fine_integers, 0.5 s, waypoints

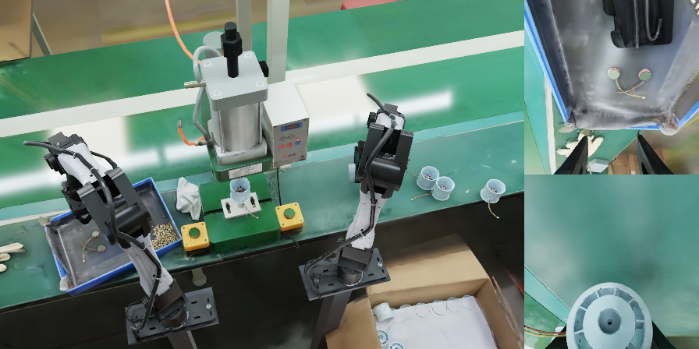R 283 -360 56, 14 18 -97, -95 30 -8, 51. L 292 413 122, -8 23 -97, -95 -31 0, 42. Camera -453 118 1215, 56 -14 -82, -25 -97 0
28293,-35971,5641,-17309,23490,904,5116,29158,41346,12151,-24121,17564,3051,4151

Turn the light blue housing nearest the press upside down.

27838,-37642,7394,-20922,23795,-4392,1042,29164,41348,12151,-24120,17561,3047,4180
